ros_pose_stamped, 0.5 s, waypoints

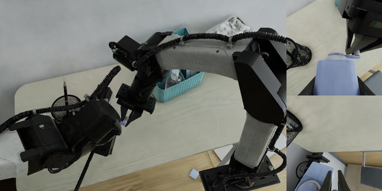R 197 -26 109, -31 49 -82, -52 -80 -29, 11. L 167 34 149, 50 -30 -81, -52 -85 0, 57. Camera -119 1 739, 52 -13 -85, -23 -97 1
right_pose: {position: {x: 0.1967, y: -0.0260, z: 0.1086}, orientation: {x: -0.924, y: 0.232, z: 0.219, w: 0.210}}
right_gripper: {position: 0.0107}
left_pose: {position: {x: 0.1665, y: 0.0345, z: 0.1489}, orientation: {x: 0.916, y: -0.259, z: 0.297, w: 0.082}}
left_gripper: {position: 0.0567}

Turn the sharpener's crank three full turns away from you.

right_pose: {position: {x: 0.2142, y: -0.0191, z: 0.1732}, orientation: {x: -0.922, y: 0.237, z: 0.234, w: 0.198}}
right_gripper: {position: 0.0097}
left_pose: {position: {x: 0.1665, y: 0.0344, z: 0.1494}, orientation: {x: 0.916, y: -0.256, z: 0.298, w: 0.081}}
left_gripper: {position: 0.0155}
